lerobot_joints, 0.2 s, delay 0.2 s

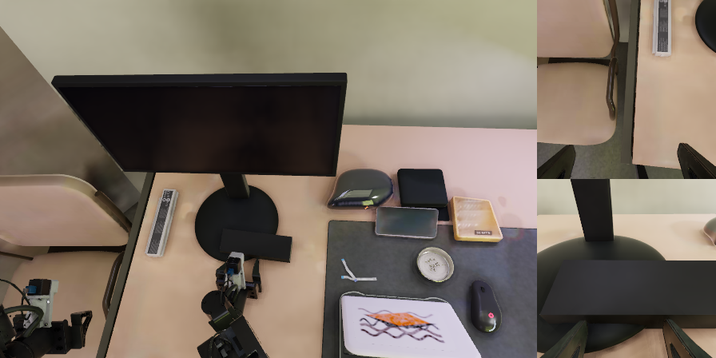R joints 38 131 48 64 42 12, 441 -31 23, 96 -10 -24, -10 -100 1, 67. L joints 26 58 50 -47 14 19, 256 311 182, 60 4 -80, 6 -100 0, 90. Camera 142 -205 985, 49 11 -86, 7 -99 -9
{"right_j1.pos": 37.7, "right_j2.pos": 131.4, "right_j3.pos": 48.1, "right_j4.pos": 64.3, "right_j5.pos": 41.9, "right_j6.pos": 12.2, "right_grip.pos": 73, "left_j1.pos": 26.1, "left_j2.pos": 57.7, "left_j3.pos": 49.8, "left_j4.pos": -47.4, "left_j5.pos": 13.5, "left_j6.pos": 18.5, "left_grip.pos": 98}

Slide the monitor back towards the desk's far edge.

{"right_j1.pos": 34.6, "right_j2.pos": 131.9, "right_j3.pos": 50.2, "right_j4.pos": 67.7, "right_j5.pos": 38.6, "right_j6.pos": 11.4, "right_grip.pos": 73, "left_j1.pos": 26.1, "left_j2.pos": 57.7, "left_j3.pos": 49.8, "left_j4.pos": -47.4, "left_j5.pos": 13.5, "left_j6.pos": 18.5, "left_grip.pos": 97}
